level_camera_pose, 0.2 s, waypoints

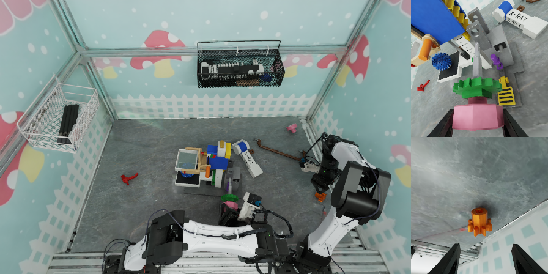R 505 815 396, 20 96 -19, 79 -4 61, 62. L 90 720 267, -20 50 84, 85 51 -11, 57. Camera 892, 0 77 63, 100 0 0
R626704349520596481579496561062 L523680317480550584585551489057

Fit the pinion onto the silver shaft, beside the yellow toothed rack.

R626704348520596479579497562061 L522680317480550584585552490017
